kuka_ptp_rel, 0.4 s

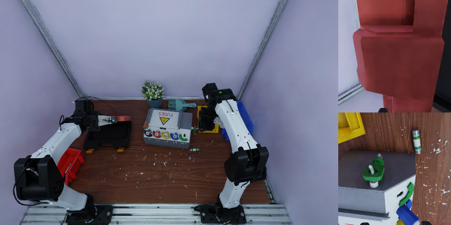R joints 11 102 109 -86 -6 109, 343 -222 224, 16 14 -98, -98 15 -13, 45. L joints 2 89 69 -29 -2 90, 423 322 172, 66 4 -75, -75 -3 -66, 22. Camera -117 -69 877, 64 1 -77, 0 -100 -1

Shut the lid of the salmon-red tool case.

R: GRIP(46.2)
L: PTP_REL {A1 -0.11, A2 -5.84, A3 -11.13, A4 5.26, A5 -0.01, A6 -0.17}
L: GRIP(21.4)
